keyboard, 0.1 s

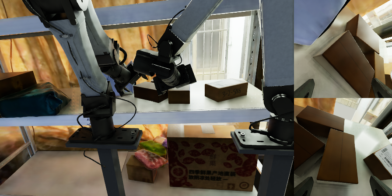R 98 189 646, 30 47 83, 93 -32 -16, 92. L -56 206 731, 49 60 63, 77 -64 0, 92. Camera 278, -3 34 94, 100 9 0

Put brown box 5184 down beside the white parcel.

R> s1
